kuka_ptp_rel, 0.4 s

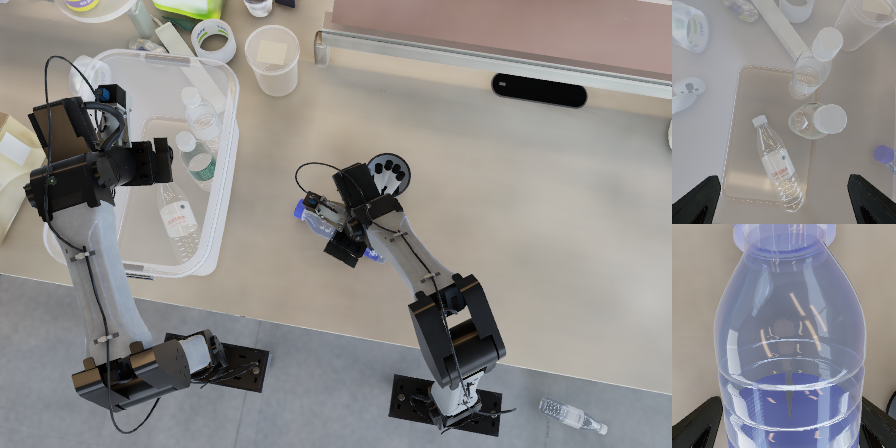R joints 35 110 71 -40 -8 -36, 300 13 27, 7 23 -97, 95 -30 0, 92. L joints 29 83 90 -69 12 14, 313 363 265, 51 4 -86, 19 -98 7, 92. Camera 60 -4 1064, 24 4 -97, 17 -98 0

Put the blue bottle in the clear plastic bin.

R: PTP_REL {A1 -0.54, A2 -5.12, A3 7.64, A4 -10.13, A5 -0.11, A6 -0.11}
R: GRIP(92.2)
L: PTP_REL {A1 -4.80, A2 1.20, A3 4.30, A4 -3.68, A5 2.43, A6 9.28}
L: GRIP(92.2)
